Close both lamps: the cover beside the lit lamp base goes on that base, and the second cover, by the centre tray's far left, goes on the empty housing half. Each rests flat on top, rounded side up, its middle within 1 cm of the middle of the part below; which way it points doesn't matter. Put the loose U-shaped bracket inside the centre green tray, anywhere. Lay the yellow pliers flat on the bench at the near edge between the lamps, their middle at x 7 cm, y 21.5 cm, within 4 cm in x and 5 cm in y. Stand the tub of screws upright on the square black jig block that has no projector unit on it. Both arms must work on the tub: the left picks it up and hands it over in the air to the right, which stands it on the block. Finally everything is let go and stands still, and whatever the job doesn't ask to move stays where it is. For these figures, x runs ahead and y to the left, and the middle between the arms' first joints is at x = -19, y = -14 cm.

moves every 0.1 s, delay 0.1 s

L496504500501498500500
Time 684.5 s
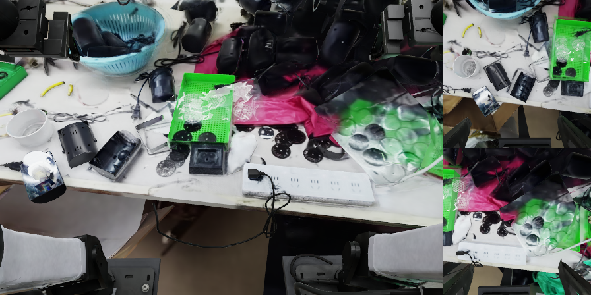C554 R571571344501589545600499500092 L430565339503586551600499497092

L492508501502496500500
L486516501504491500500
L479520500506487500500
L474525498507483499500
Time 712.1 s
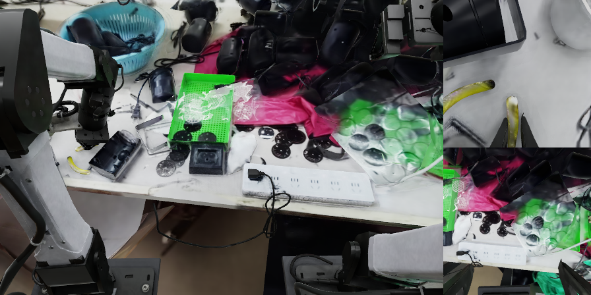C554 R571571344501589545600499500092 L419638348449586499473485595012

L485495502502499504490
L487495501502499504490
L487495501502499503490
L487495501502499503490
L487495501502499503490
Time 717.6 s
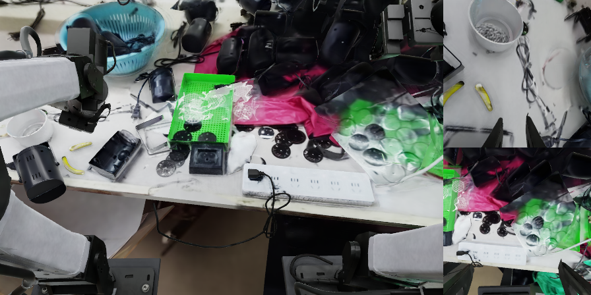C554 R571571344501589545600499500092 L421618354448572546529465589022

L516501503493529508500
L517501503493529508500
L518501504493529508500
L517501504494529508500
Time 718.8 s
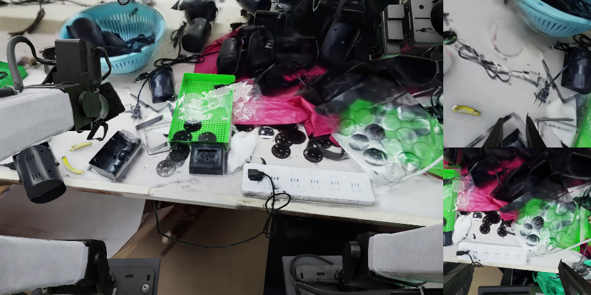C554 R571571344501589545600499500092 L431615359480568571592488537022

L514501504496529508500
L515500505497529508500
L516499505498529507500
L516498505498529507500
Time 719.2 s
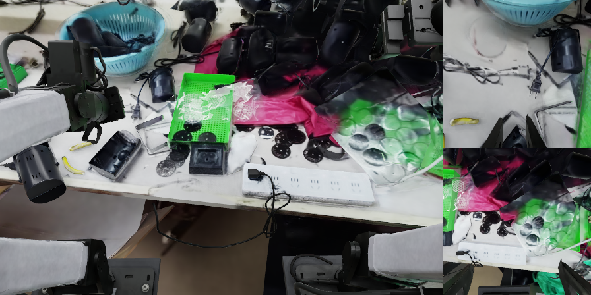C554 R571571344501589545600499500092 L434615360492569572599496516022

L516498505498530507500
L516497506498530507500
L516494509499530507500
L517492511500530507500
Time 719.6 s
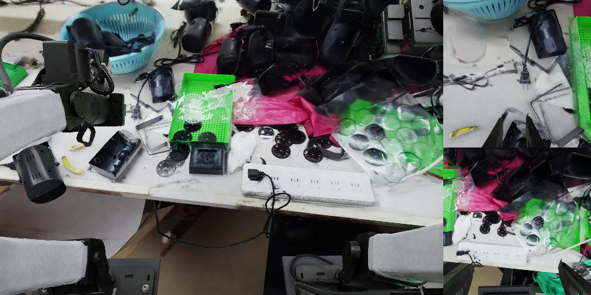C554 R571571344501589545600499500092 L438615361507572569599504485022

L516494511500529506500
L516495510500529506500
L516495510500529506500
L516495510500530506500
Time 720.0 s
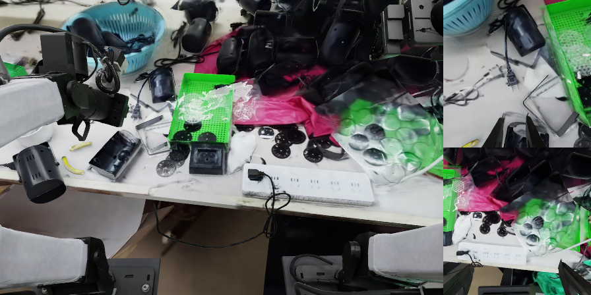C554 R571571344501589545600499500092 L442615362520575563591510460022

L515494511500530506500
L516495511501530506500
L517495511502528505500
L514495509502522503500
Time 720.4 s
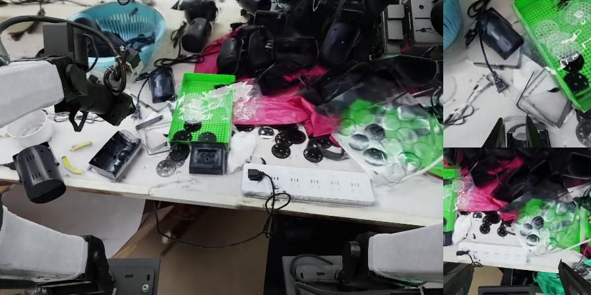C554 R571571344501589545600499500092 L446615364529578556578514439022

L513496508501521503500
L514496508501522503500
L513496509501520502500
L514496509501520502500
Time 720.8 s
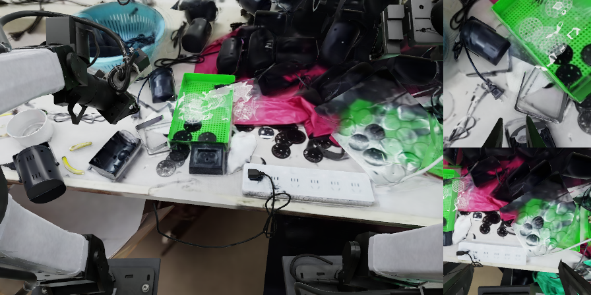C554 R571571344501589545600499500092 L448614365534580549565517426022

L514497509501520502500
L513497509501518501500
L513497508501516501500
L511497507501512499500
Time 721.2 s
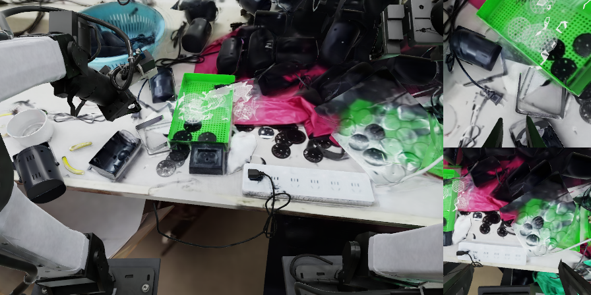C554 R571571344501589545600499500092 L450614366537583543553519417022

L510497507502508498500
L508498506501506497500
L508498506500504497500
L508498506500504497500
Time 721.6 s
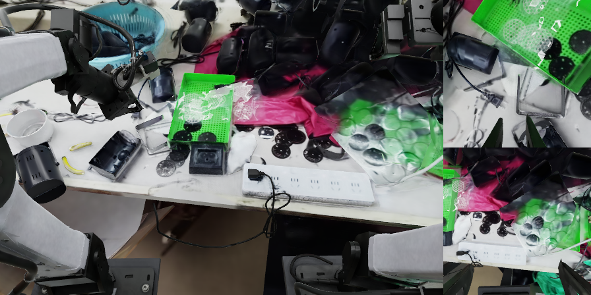C554 R571571344501589545600499500092 L451614367538582542549520415022

L507498504500503497500
L505499502500502498500
L503499501
hold
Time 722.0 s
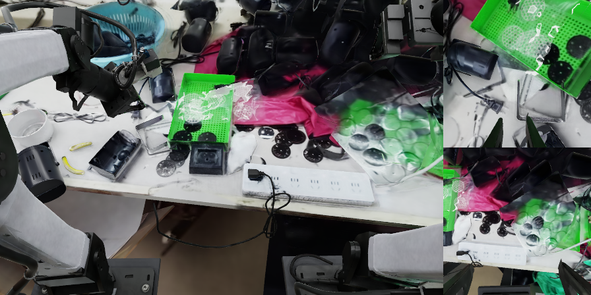C554 R571571344501589545600499500092 L453614368541581541547519414022

hold
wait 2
L499506503498500500500
L499512506496499500500
L499523509492499499500
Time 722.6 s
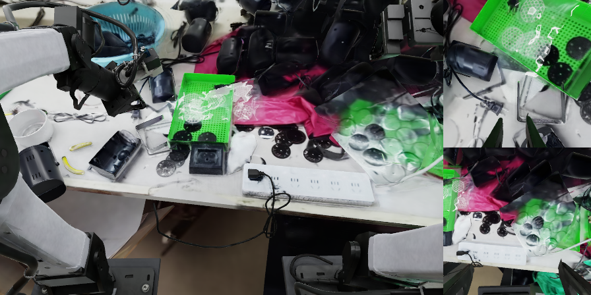C554 R571571344501589545600499500092 L453615369542582539547517414022

L500530511490500499500
L500522508493499499500
L500520504493499499500
L500517504494499499500
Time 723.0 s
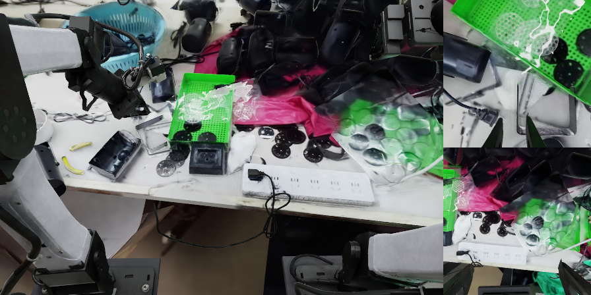C554 R571571344501589545600499500092 L453624372542585531547508412022

L500518504494499500500
L500519500494499500500
L500515499495499500500
L499513500496499500500
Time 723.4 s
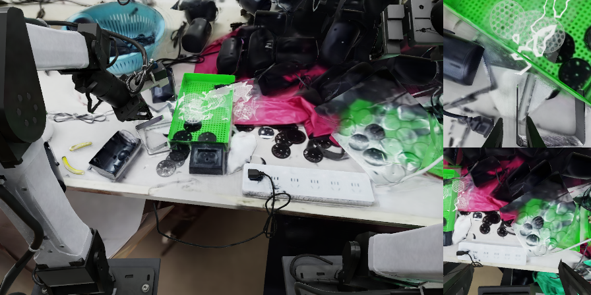C554 R571571344501589545600499500092 L453630372543587525547503412022

L499512500496499500500
L499510499496499500500
L499510499497499500500
L499509499497499500500
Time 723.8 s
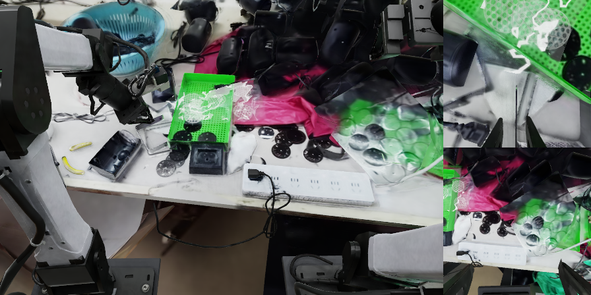C554 R571571344501589545600499500092 L453633372543587522547499412022

L499510500497499500500
L499507500
L499504499
L499502500
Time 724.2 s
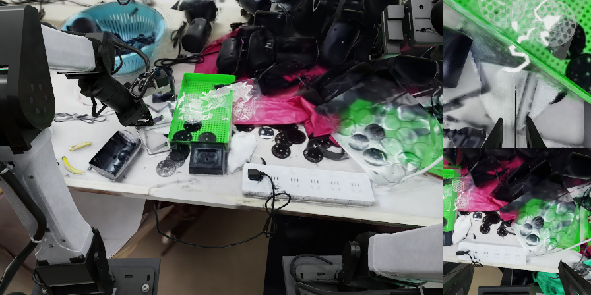C554 R571571344501589545600499500092 L453635372543588520547497412022

L499501500
hold
L499502499
L499502499
L499502499
L499502499
L499501499
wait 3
L499501499500500500492
L499501499500500500492
L499501499500500500488
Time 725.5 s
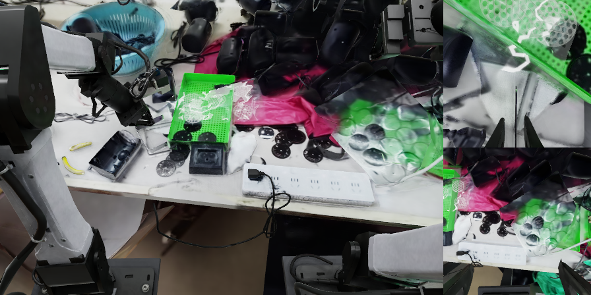C554 R571571344501589545600499500092 L453635373543588520547497412012

L499501499500500500489
L499501499500500500492
hold
hold
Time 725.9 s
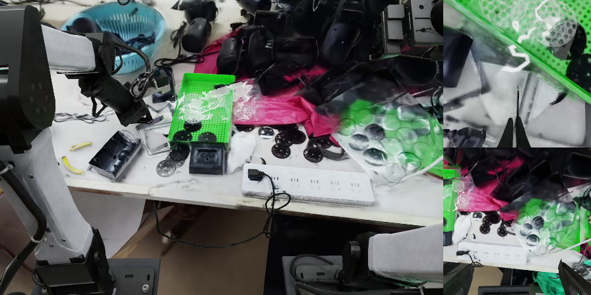C554 R571571344501589545600499500092 L453636373543588520547497412001

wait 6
L500500502500506500499
L500499505500512500499
L500499506501512500499
L503498509502513500499
L504498509502514499499
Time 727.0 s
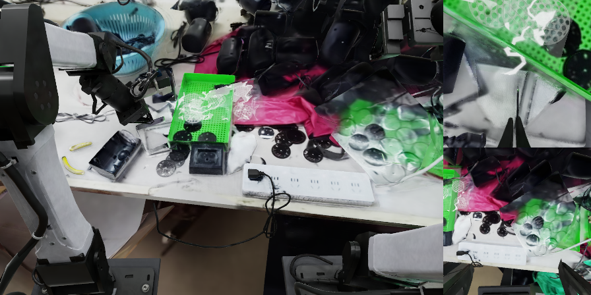C554 R571571344501589545600499500092 L454636373545588515539496408001

L506497511502515499499
L505498509502512499499
L504498508503508499499
L502498507503504499499
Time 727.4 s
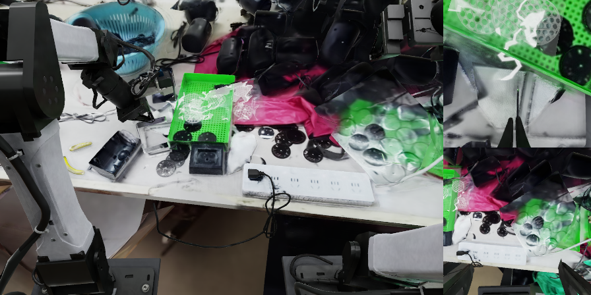C554 R571571344501589545600499500092 L455636374546588510529495404001

L501498506502503499499
L501498506
L501498507
L501498505
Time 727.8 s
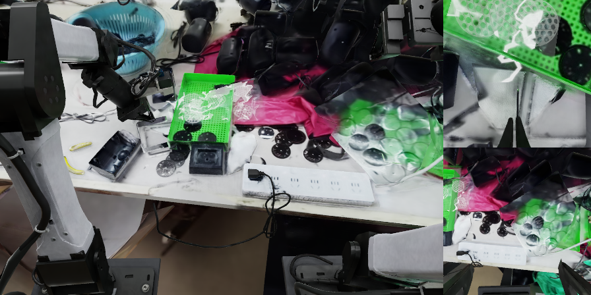C554 R571571344501589545600499500092 L455636375547588509526496404001

L500498503
L500498502
L500498502
L500498501
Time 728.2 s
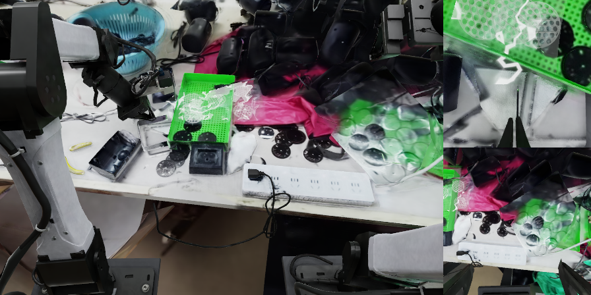C554 R571571344501589545600499500092 L455636376547587510526497403001

hold
hold
L500498503500502500499
L499497506500505500499
L497495509501505500499
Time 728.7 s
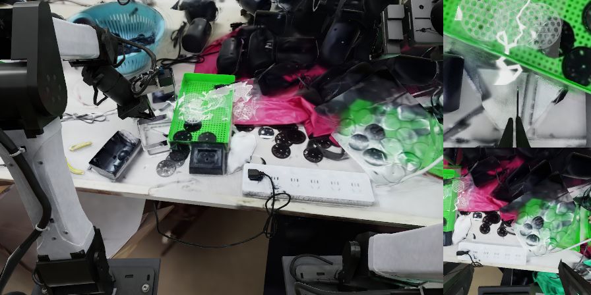C554 R571571344501589545600499500092 L455635376548588508524496403001

L495493509502504500499
L494488508502501500499
L492485508501498500499
L491477506501496500499
